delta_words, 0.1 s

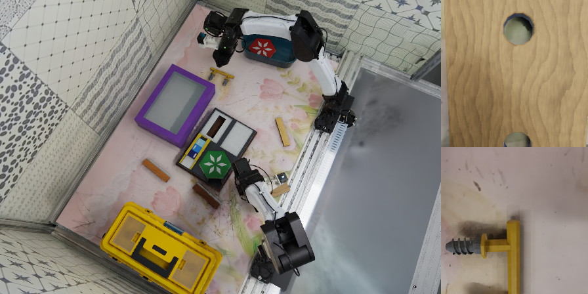R 0 1120 725, -22 97 -4, 40 13 91, 24. L 148 1172 208, 31 94 13, 38 0 -92, 86. Camera 1189, 0 95 31, 100 0 0

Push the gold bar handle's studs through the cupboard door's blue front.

R right 11 down 1 near 6 tipnear 6 ccw 2 tipright 9 open 1 L right 0 tipaway 0 open 1
